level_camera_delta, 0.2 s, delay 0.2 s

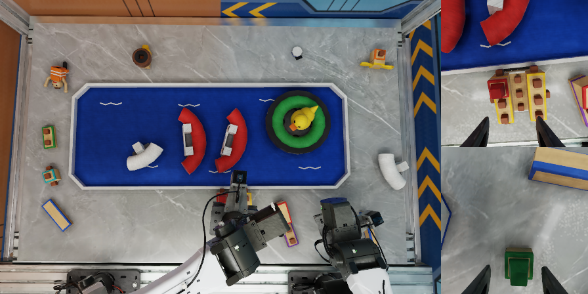R 309 828 -132, 24 96 11, 38 1 -93, 53. L 34 736 -84, 0 98 21, 99 3 -10, 53. Camera 860, 1 100 10, 100 -1 0

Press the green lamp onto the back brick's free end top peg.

R501513497498498500499 L500500500500500500501
